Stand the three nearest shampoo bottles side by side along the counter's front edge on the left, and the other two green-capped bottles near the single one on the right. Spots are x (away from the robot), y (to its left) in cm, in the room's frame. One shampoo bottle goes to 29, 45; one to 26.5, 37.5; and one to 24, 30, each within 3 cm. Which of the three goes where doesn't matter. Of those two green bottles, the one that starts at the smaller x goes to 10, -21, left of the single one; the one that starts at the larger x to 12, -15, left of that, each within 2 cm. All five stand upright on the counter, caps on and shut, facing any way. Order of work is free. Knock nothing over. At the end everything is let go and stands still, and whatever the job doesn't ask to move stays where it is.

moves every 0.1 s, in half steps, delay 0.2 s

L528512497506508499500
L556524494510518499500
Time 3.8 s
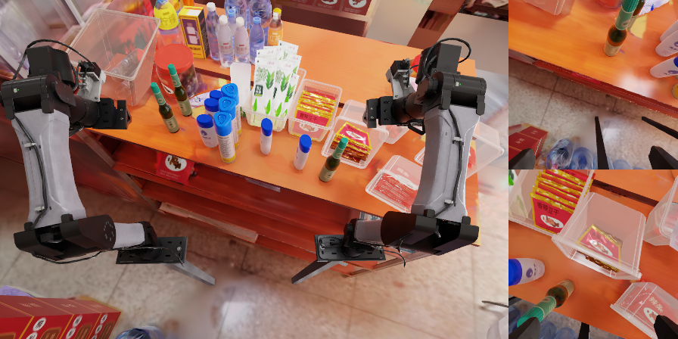C563 R582640360499587549600499504092 L406638357499587549600499504092

L555522492512518501500
L562508493520518500500
L564506499524518499500
L576516500522522498500
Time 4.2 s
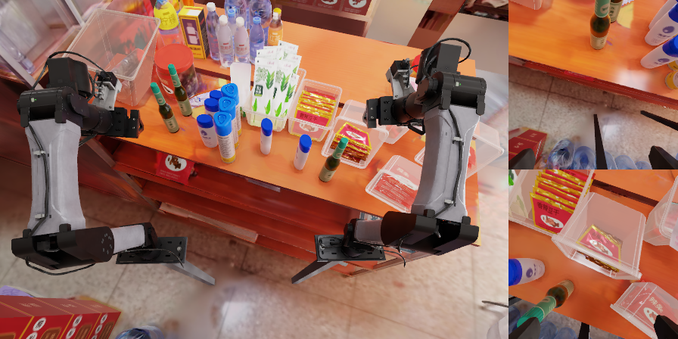C563 R582640360499587549600499504092 L414644355504587549600499494092

L578518499522522498495
L577516504524522495495
L577516502524522495495
L577514504523520493500
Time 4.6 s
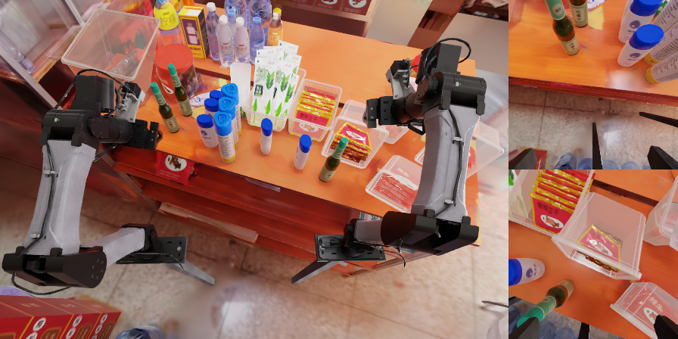C563 R582640360499587549600499504092 L428650352514584553597498477088

L579512503523520493500
L579512505523520491500
L579510505521520492500
L579508505521520492500
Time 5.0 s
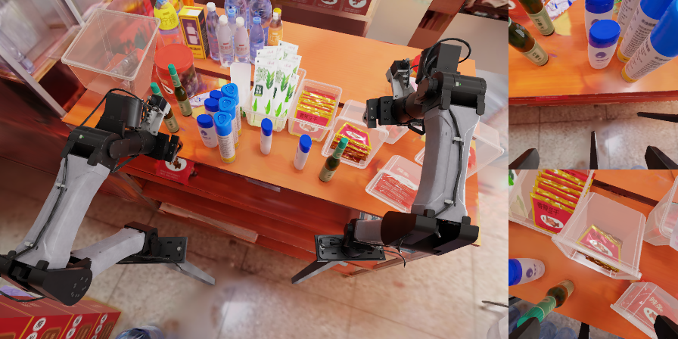C563 R582640360499587549600499504092 L442656350523580555593499462086

L581508503521520490500
L581508503519520490500
L581508503519520488500
L583504505519520488500
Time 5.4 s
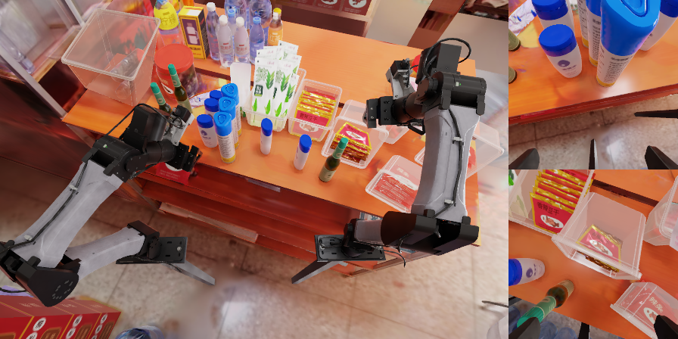C563 R582640360499587549600499504092 L455662348533578554586499449086

L587510505517520488500
L589514506517520488500
L589516508515520486500
L592514512515520486500
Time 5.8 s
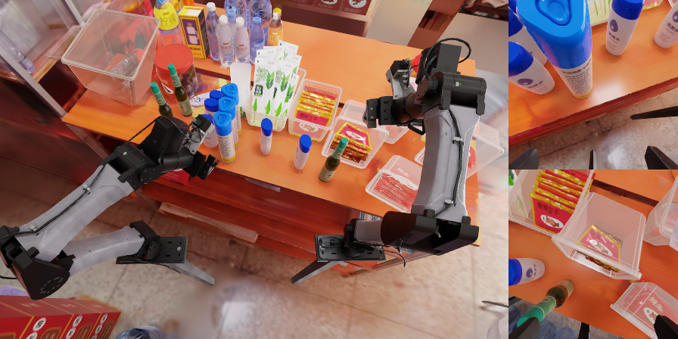C563 R582640360499587549600499504092 L468666346543574552578499437086

L594510514514522484500
L598510513514522484500
L598510513514524482500
L602508515516526482500
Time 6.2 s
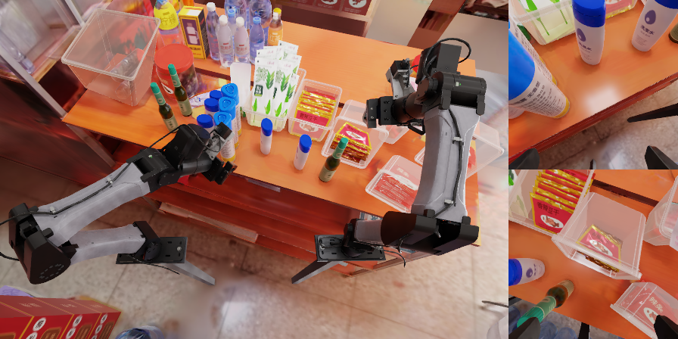C563 R582640360499587549600499504092 L480672347550571549571499429086

L602506513516526480500
L606504514516528480500
L607502518514528478500
L607500520514528478500
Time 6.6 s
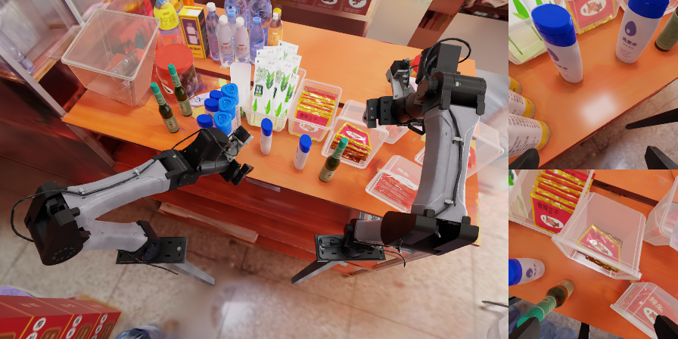C563 R582640360499587549600499504092 L493677349557567547564500423086

L609492524515528476500
L612476526517528474500
L608462528519526472500
L593456524517522474500
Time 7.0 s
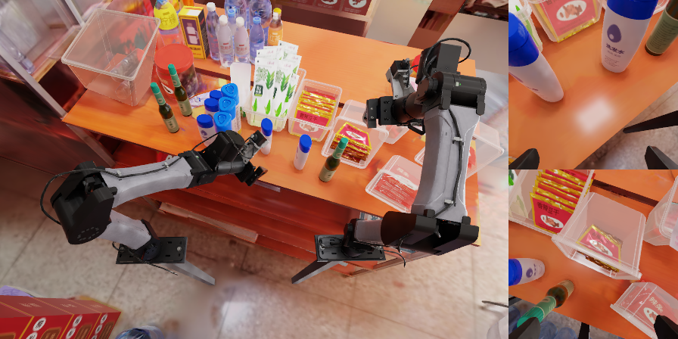C563 R582640360499587549600499504092 L505685353563566542557499418086

L580458517515520476500
L572464514514518480500
L564468511512516483500
L557470508510516485500
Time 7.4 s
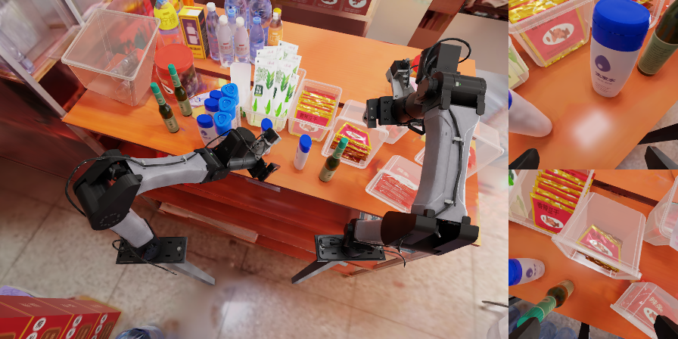C563 R582640360499587549600499504092 L514685357569560541552498415086

L551470506508514485500
L549470505509514487500
L549472505509512487500
L547474503509512487500
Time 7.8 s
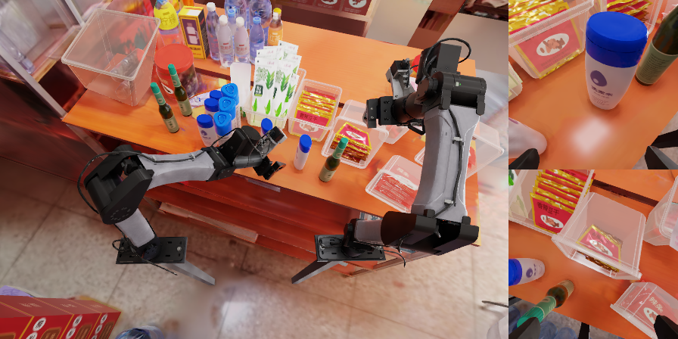C563 R582640360499587549600499504092 L518686359571558540550498414086

L545474503507512487500
L538472502507512489500
L534470500507512489500
L532468498507510489500
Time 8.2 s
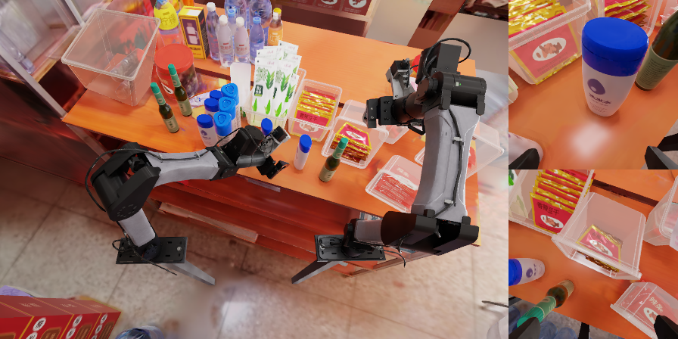C563 R582640360499587549600499504092 L521687359572557540549498413086

L530472499507510489500
L528472499507510489500
L528472499507510489500
L528474497507510491500
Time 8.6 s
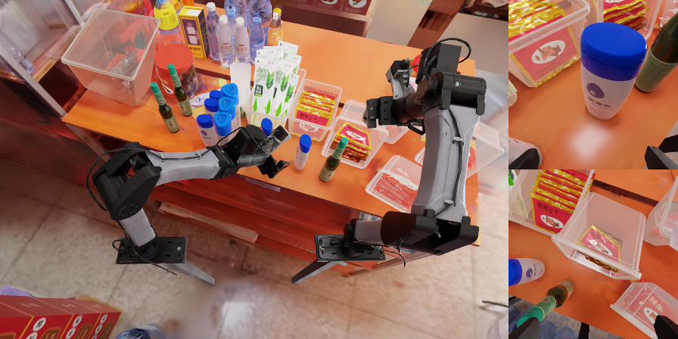C563 R582640360499587549600499504092 L521686360572556540549498413086

L528474497507510491500
L526474497505510491500
L526474497505510491500
L526474497505510491500
L526474497505510491500
L526474497505510491500
L522478498505508491500
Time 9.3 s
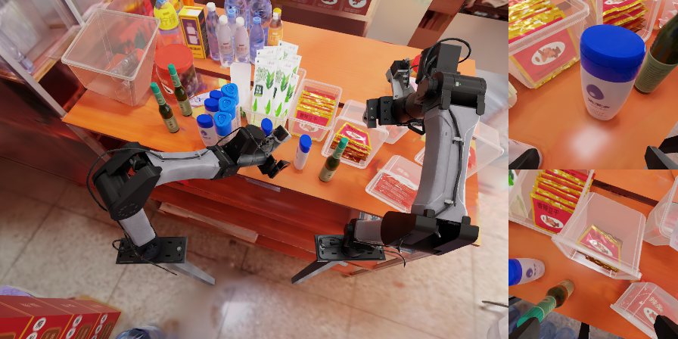C563 R582640360499587549600499504092 L522685360574555539548498412086

L516488496504506496500
L510496497
L506498499
L504498500
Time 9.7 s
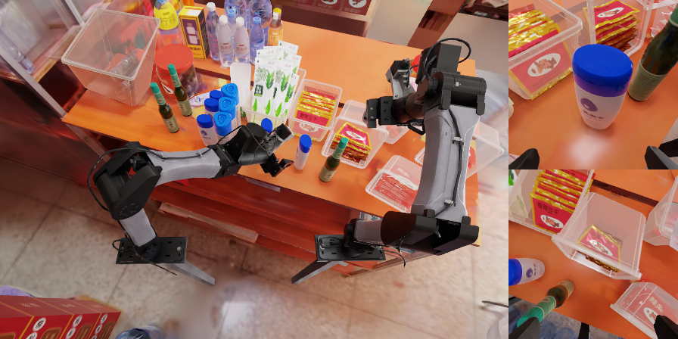C563 R582640360499587549600499504092 L524683359576553538546498411086

L504498500
L504498500
L504498500
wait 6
L523504510
L546510515
L563518523
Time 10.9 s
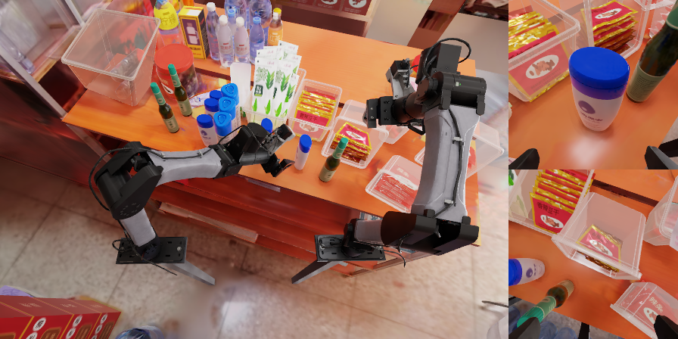C563 R582640360499587549600499504092 L525683360576553538545499411086

L563526527
L558526532
L552526535500494500500
L540520532500492500500
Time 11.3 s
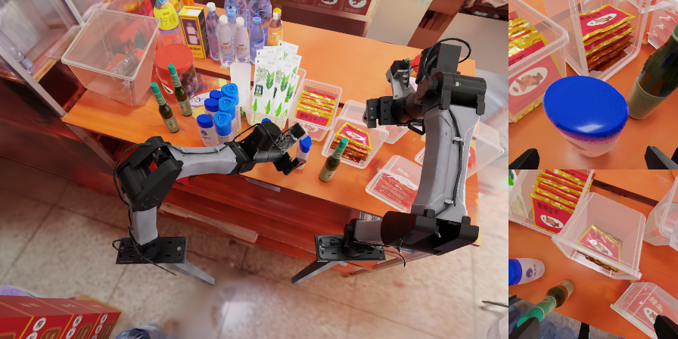C563 R582640360499587549600499504092 L537687363577553535542499409086

L529518529500492500500
L512512521500492500500
L502508514500492500500
L495506511500490500500
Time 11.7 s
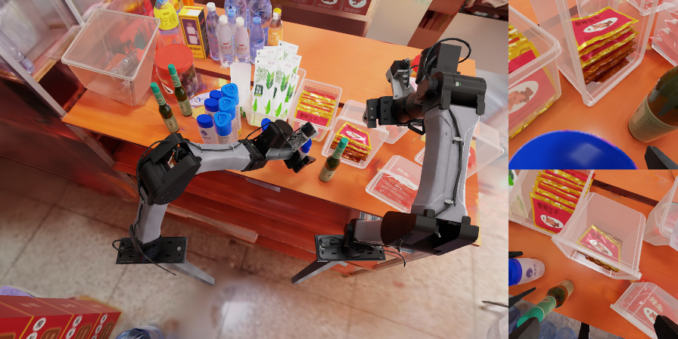C563 R582640360499587549600499504092 L544689366578552535541499409086

L495504511500490500500
L493504511500490502495
L493506511498492502495
L493506511498492502490
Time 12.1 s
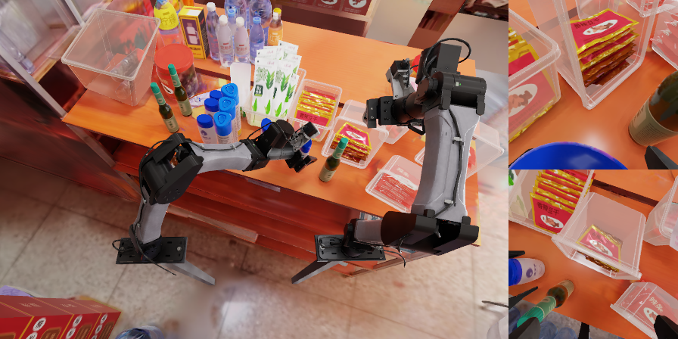C563 R582640360499587549600499504092 L544689366578551535541499409082

L493506511498492502490
L491508511498490502490
L491510511498490502490
L491510511498490502490
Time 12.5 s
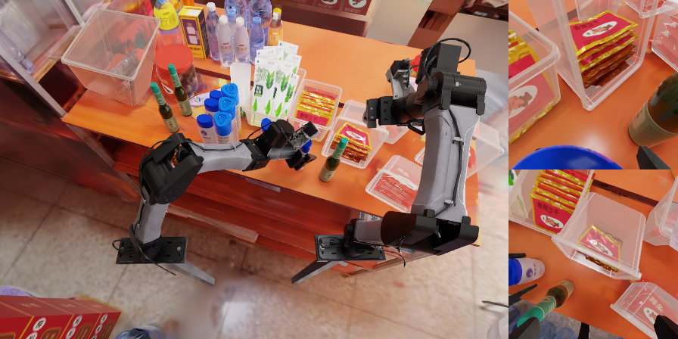C563 R582640360499587549600499504092 L545689366579551535541499409070

L491510509498492502490
L491512507498492502490
L491512507496492502490
L491512507496492502490
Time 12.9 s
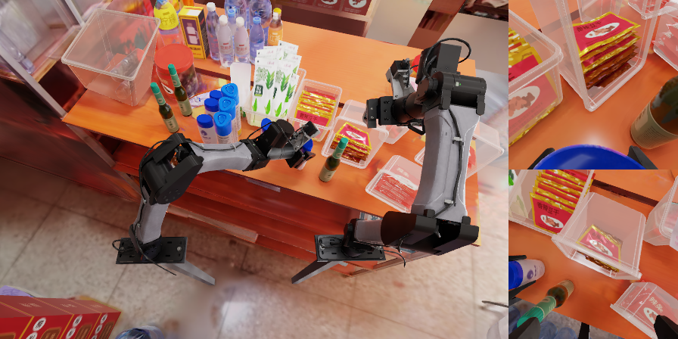C563 R582640360499587549600499504092 L545689366578551536542500409058

L491512507496492502495
L491512507496492502495
L491484507496492502495
L491454507498492502505
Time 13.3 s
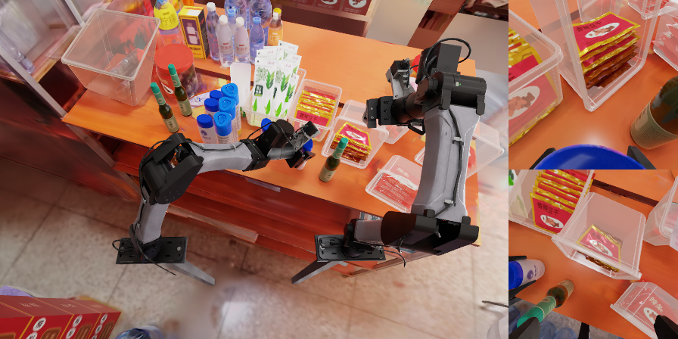C563 R582640360499587549600499504092 L545689367578551536542499409057

L482424498498494502500
L471394491500494500500
L449392473502492498500
L434390463505490491500
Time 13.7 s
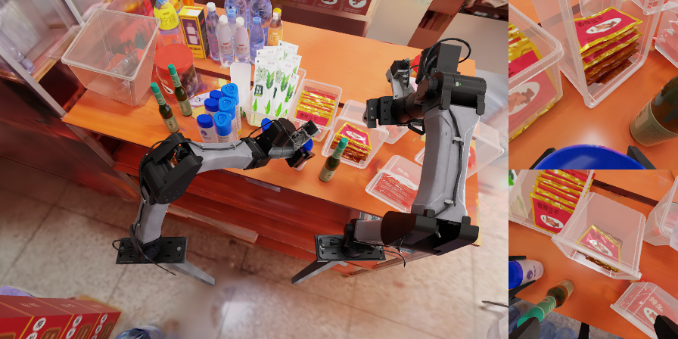C563 R582640360499587549600499504092 L543689366575556534543498410057

L423404456509490489500
L414434453507490491500
L413452459505488491500
L413454463507486491500
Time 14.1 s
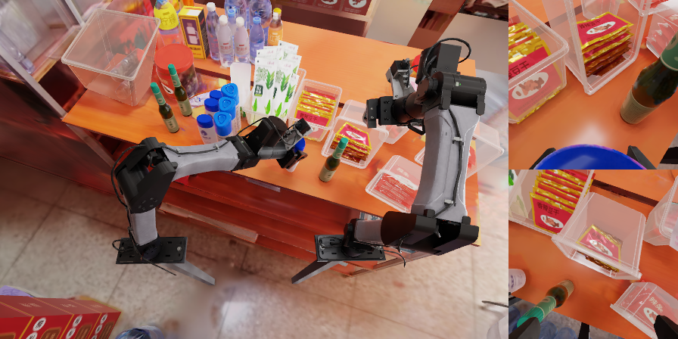C563 R582640360499587549600499504092 L533680359574556536545498411057

L441446478509488487500
L442438482512486485500
L434440483512486485500
L415448477510484485500
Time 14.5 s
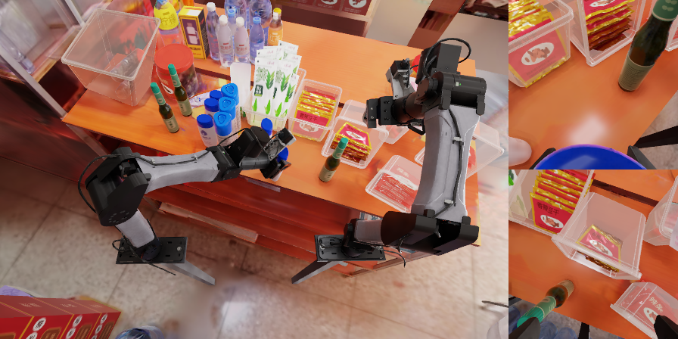C563 R582640360499587549600499504092 L521681353571558538549498413057

L438444489510486485500
L435446497510482485500
L428454500511480487500
L405464496509476489500
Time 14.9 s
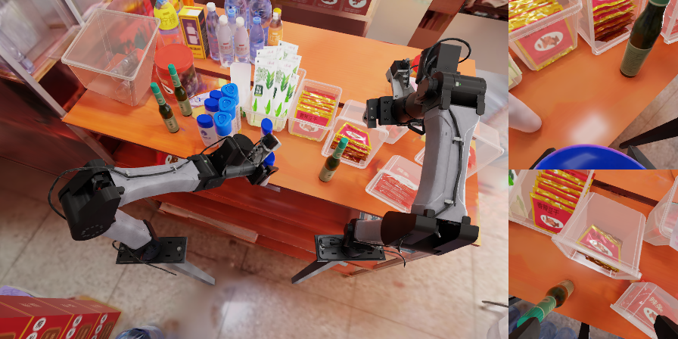C563 R582640360499587549600499504092 L512678348571557542552498415057

L426462502509480489500
L423464511509478491500
L415472513507476493500
L397482511505472493500
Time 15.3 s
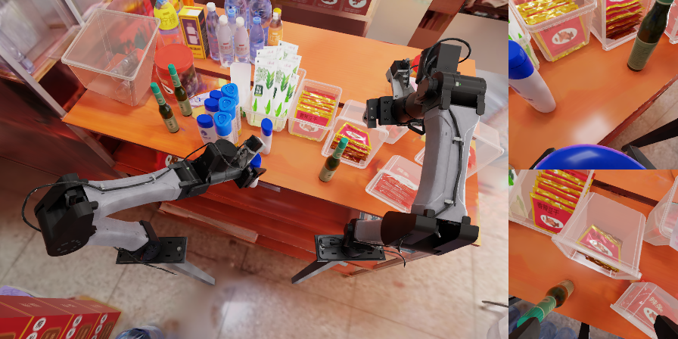C563 R582640360499587549600499504092 L501676346569554548558498418057

L417482511506476495500
L419482517506476495500
L416484521506474495500
L398488525506470495500
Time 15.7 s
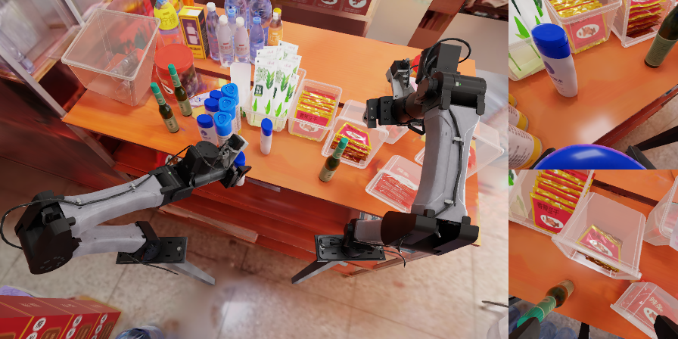C563 R582640360499587549600499504092 L490675347564554555565499424057

L419486517506476495500
L424486520506476495500
L420490527504474498500
L405492535504470498500
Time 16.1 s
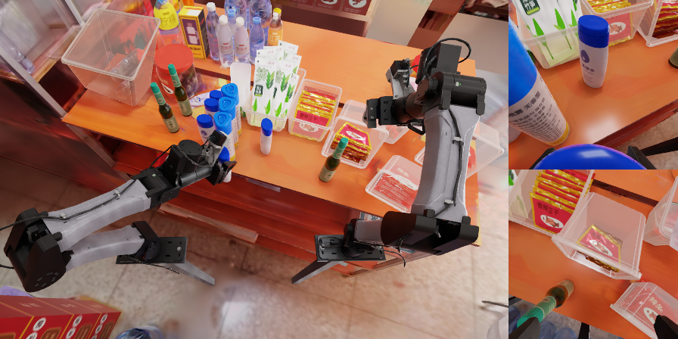C563 R582640360499587549600499504092 L478675350558553562574499432057

L426492522506478497500
L432490522506480497500
L431492528506480497500
L420490537506476497500
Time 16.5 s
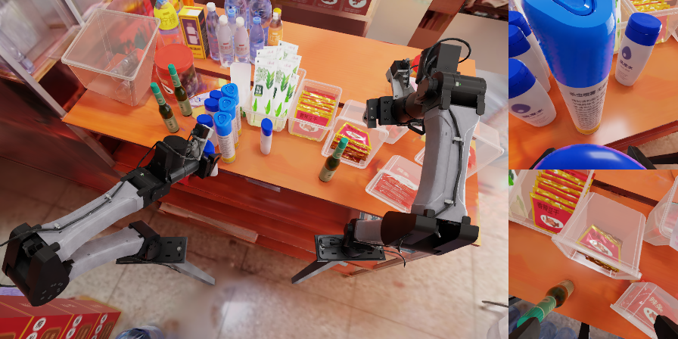C563 R582640360499587549600499504092 L465675356547553570583499445057

L438488525508482497500
L446488522508486497500
L441488527508486499500
L428488538508480499500
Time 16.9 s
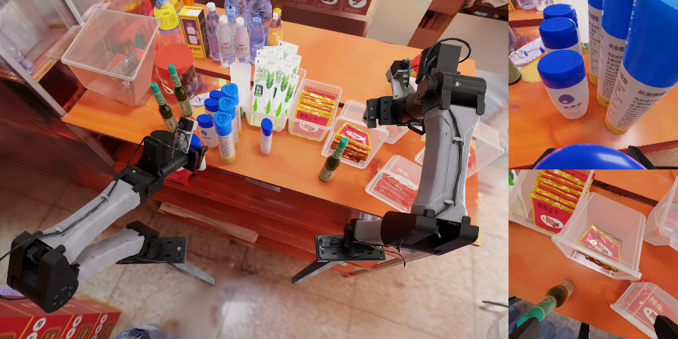C563 R582640360499587549600499504092 L454675362537554576590498457057

L445488530508486499500
L451484532510488499500
L448474538514486496500
L431470550516480496500
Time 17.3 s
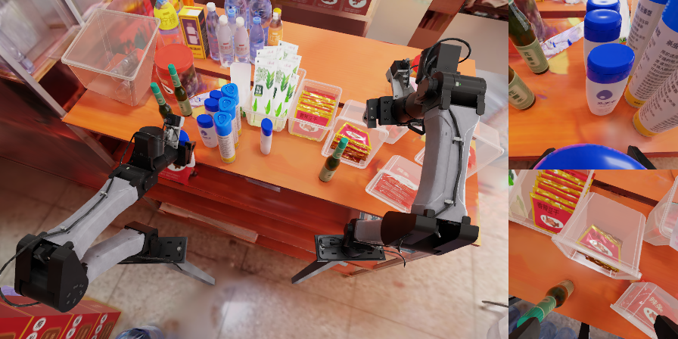C563 R582640360499587549600499504092 L444678367527556578595498468057

L450464544518486498500
L453456547520488498500
L450446554522488498500
L433442564524482499500
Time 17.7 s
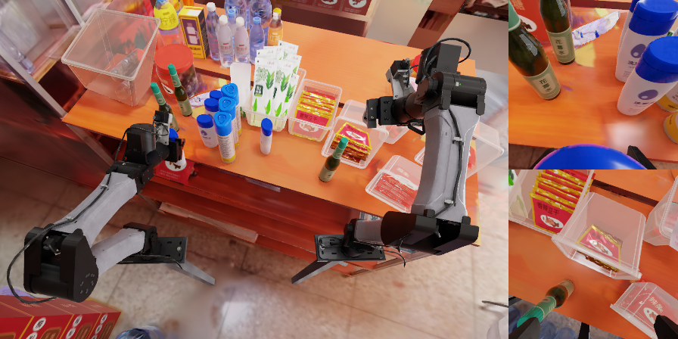C563 R582640360499587549600499504092 L433681371518559579598498480057

L448440554524486499500
L449438552524488501500
L444440554524488501500
L426442562524482501500
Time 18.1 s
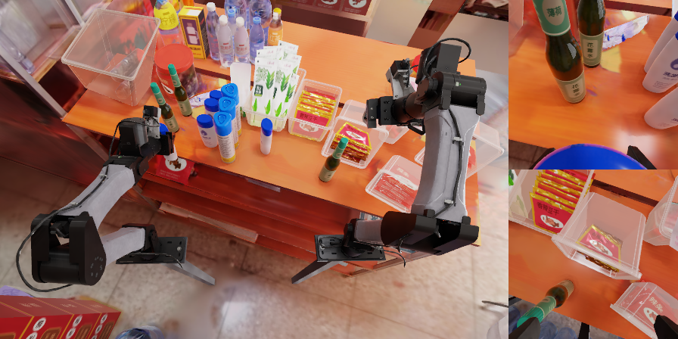C563 R582640360499587549600499504092 L424682377509559580599498490057

L443444552522488502500
L445442552523488504500
L440440555525488503500
L424442561523484504500
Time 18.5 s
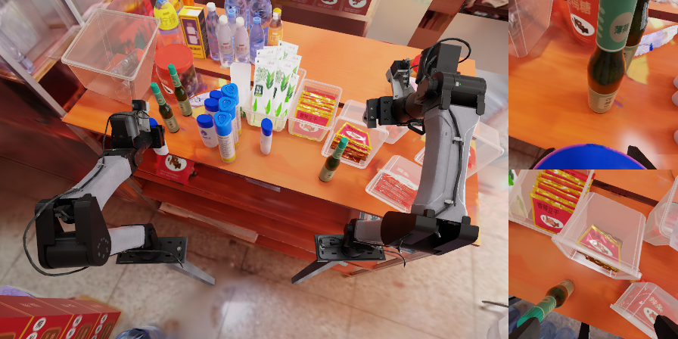C563 R582640360499587549600499504092 L414682382501559581600498501057

L439444549523488504500
L441442549523490506500
L435442551523490506500
L418444559521486506500
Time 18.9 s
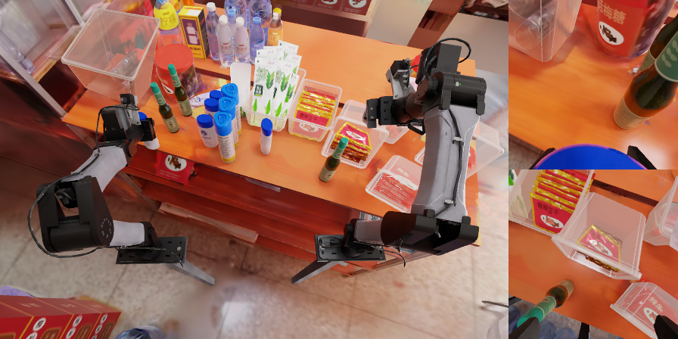C563 R582640360499587549600499504092 L404682388493558581599498510057

L437444547521490506500
L439444547521490508500
L433444548521490508500
L416446556521486508500
